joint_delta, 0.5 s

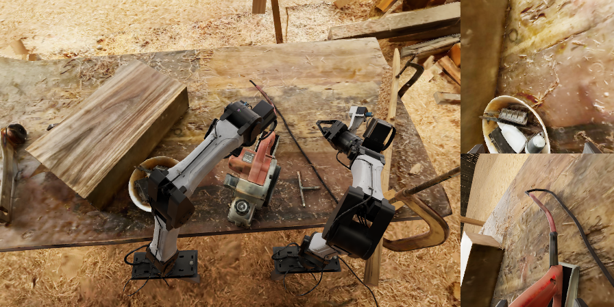R joints -31 86 54 -10 -54 26, 389 -304 183, 79 47 -39, -7 -57 -82, 45. L joints -45 113 118 -94 -37 -21, 331 43 226, 43 41 -80, -27 -79 -55, 68. Camera -105 10 971, 46 -1 -89, -4 -100 -1

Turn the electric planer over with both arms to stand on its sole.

R500500500500500500501 L497467494503547500499
